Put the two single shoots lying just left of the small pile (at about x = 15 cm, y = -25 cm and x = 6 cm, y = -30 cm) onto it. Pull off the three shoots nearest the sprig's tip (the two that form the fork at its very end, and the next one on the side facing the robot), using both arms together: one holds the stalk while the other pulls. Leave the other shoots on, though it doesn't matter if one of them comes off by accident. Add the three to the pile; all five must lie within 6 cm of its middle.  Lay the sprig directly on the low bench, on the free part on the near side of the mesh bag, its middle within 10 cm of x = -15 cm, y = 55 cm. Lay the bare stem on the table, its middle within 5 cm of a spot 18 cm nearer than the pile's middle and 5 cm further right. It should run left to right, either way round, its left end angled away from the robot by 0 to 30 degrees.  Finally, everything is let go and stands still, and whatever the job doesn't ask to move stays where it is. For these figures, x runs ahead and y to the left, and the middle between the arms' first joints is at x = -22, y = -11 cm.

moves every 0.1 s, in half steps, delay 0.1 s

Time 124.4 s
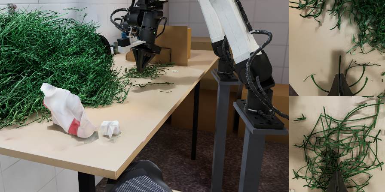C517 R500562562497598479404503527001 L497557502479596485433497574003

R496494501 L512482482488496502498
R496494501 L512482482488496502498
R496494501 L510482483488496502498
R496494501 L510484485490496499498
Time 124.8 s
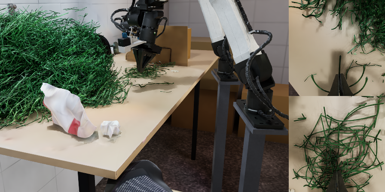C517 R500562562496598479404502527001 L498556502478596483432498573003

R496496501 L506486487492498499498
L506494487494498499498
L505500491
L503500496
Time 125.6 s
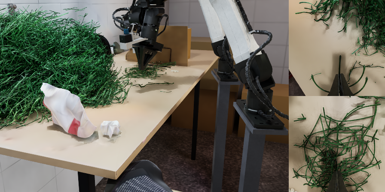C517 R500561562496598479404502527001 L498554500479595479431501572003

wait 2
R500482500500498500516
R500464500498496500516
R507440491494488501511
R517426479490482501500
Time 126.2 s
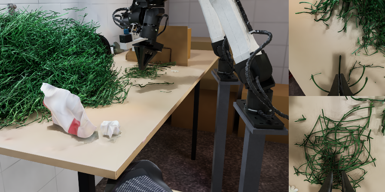C517 R498557563495598479403500526016 L498554500479595479431501572003

R539434458486474500500
R553450442484470498500
R565476427481466494500
R569496416479464493500
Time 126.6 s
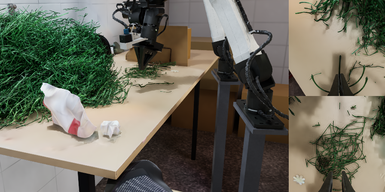C517 R502545558493596474401497515016 L498554500479595479431501572003

R575512411479462491500
R568516420479466491500
R557514432483470492500
R549512443485476494500
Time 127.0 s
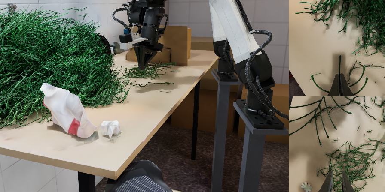C517 R511545546500594465400500499016 L498554500479595478431501572002

R539512456487482494500
R536516465489484493500
R534518469491486493500
R534520469491486493500
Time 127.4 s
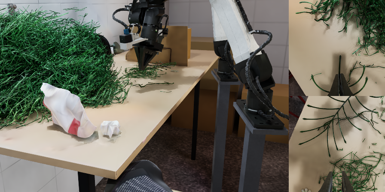C517 R514546542503592461400500492016 L499554500479595478431501572002

R530518470491488493500
R527518474491488495500
R527520474493490495500
R527520474493490495500
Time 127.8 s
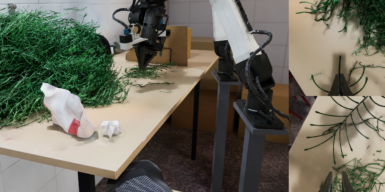C517 R517547539506591459401501487016 L499554500479595478431501572002

R521516479494490497500
R514514484496492497500
R511514488496494499500
R511514488496496499500
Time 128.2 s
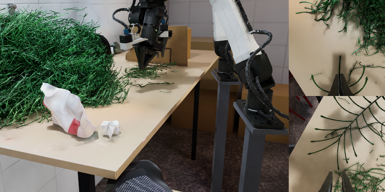C517 R518547537507590458401501485016 L499554500479595478431501572002

R511514490497496496500
R511514490
R507512493
R505508495
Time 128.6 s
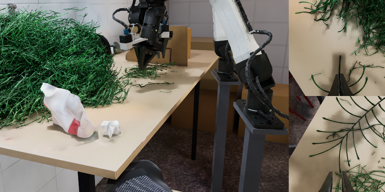C517 R519548536509590457401502484016 L498554500479595479431501572002

R502506498
hold
hold
R497522490
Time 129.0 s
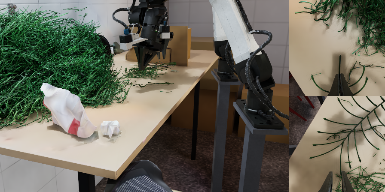C517 R519548536509590457401502483016 L499555500479595479431501572002

R496540482500498500500
R497546478
R496540482
R493528491
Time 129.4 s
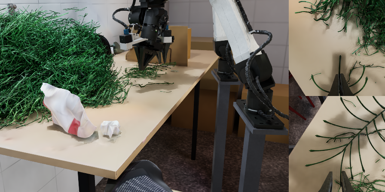C517 R520553533509590457402500479016 L499555500479595479431501572002

R494518497499506496500
R494512501499506496500
R496512501499506494500
R498510500499506494485
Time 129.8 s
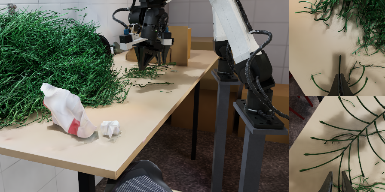C517 R519554532508590457402499480016 L499555500479595479431501572002

R500508502499506492485
R500506502501506494500
R501504504501504494500
R505502520
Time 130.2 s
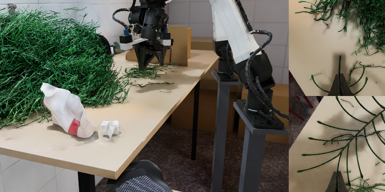C517 R519555532508590456402500481002 L499555500479595478431501573002

R507502533
R511496549
R515490563503502496499
R499478567506512497499
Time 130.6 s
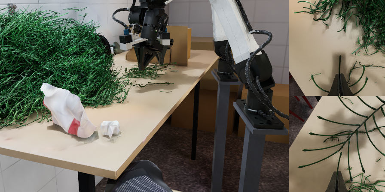C517 R520555537507589455401500484002 L499555500479595479431501573003

R481466565510520497499
R461470570512530496499
R456480575511536494499
R458494580513542490499
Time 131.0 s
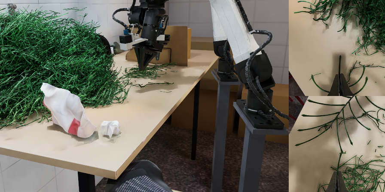C517 R513551545499590456400497497002 L499555500479595479431501573003

R457496583513544488499
R453496583513546490499
R449498584513546492499
R466500563511534492499
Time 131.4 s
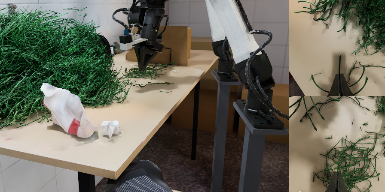C517 R505551556493591459402501518002 L499555500479595479431501573003

R469512557511532494499
R471522552514530496499
R467526555514530496499
R472520548512524498499
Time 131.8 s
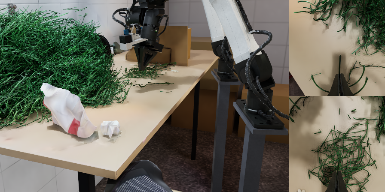C517 R502554560491592461405504532002 L499555500479595479431501573003

R477520541512518500499
R482518535512514502499
R486524530512512502499
R494528527510512499499
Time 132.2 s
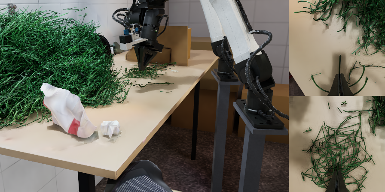C517 R499556562487592464407502538002 L499555500479595479431501573003

R497530525510510497499
R497530525508510497499
R499530524508508497499
R499528524508508497499
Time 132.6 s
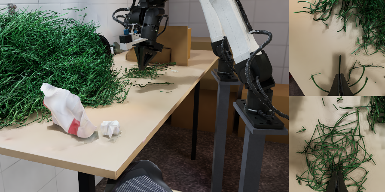C517 R498559563487593465408502540002 L498555500479595479431501573003

R499522524508508497499
R499516524508506497499
R501514522508506497499
R503512522508504497499
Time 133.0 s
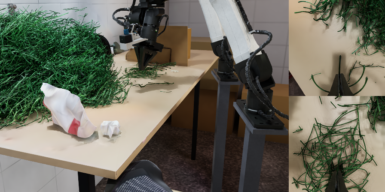C517 R498560563486593465409502541002 L499555500479595479431501573003

R503512522508504497499
R505512522508504497499
R505510520508504497499
R504508512506502497499
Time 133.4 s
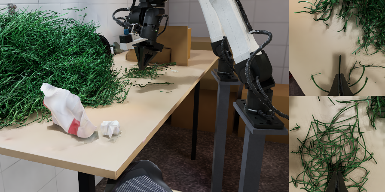C517 R498561565486593467410502543002 L499555500479595479431501573003

R501504506
hold
hold
hold
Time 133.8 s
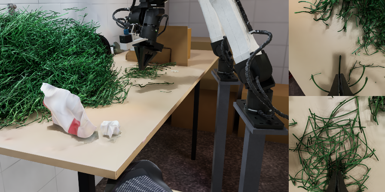C517 R498562566487594469410502543002 L499555500479595479431501573003

hold
R500478498498504500515
R500460498498506500515
R505434493498512502511
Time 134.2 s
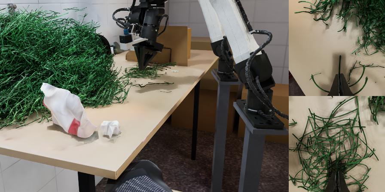C517 R499562566487594469410502544015 L499555500479595479431501573003

R509408489496516503500
R522398471497522506500
R532398455497528508500
R552422436495532509500
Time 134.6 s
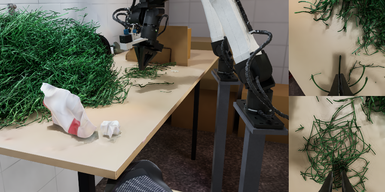C517 R500552565483594471415501553015 L499555500479595479431501573003

R566456422491532505500
R562476421490532503500
R549478427493534509500
R539476430494536515500
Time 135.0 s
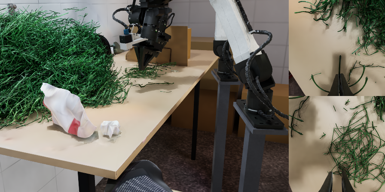C517 R513550553481594471425505566015 L499555500479595479431501573003

R538476434496534517500
R534476439498536516500
R529478446498534514500
R524482454498532514500
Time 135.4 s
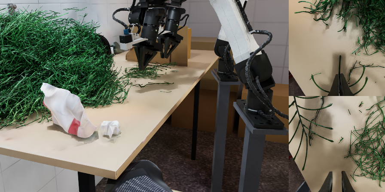C517 R523549542474593473435504576015 L499555500479595479431501573003

R518482465500528512500
R507484477500522512500
R502486484500520512500
R500490486500516512500
